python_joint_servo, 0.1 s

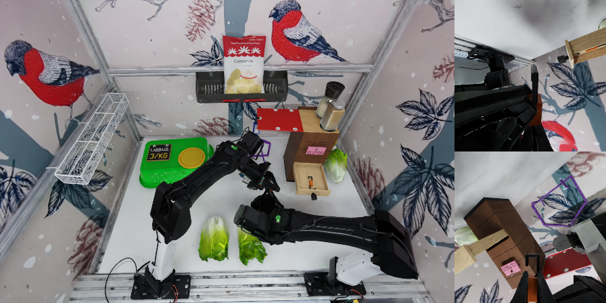R joints 68 86 59 -38 71 -80, 262 -85 203, 93 -22 -30, 36 75 55, 10. L joints -42 115 111 -58 52 -107, 256 -105 236, -32 -77 -56, 83 -51 22, 3. Camera -130 67 884, 66 0 -75, -2 -100 -1
right.servo_j([1.190, 1.503, 1.022, -0.658, 1.246, -1.404])
right.gripper.move(0.010)
left.servo_j([-0.735, 2.007, 1.932, -1.014, 0.903, -1.873])
left.gripper.move(0.003)

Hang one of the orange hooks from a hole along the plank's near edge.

right.servo_j([1.191, 1.509, 1.026, -0.682, 1.247, -1.377])
right.gripper.move(0.022)
left.servo_j([-0.735, 2.007, 1.930, -1.012, 0.905, -1.874])
left.gripper.move(0.000)
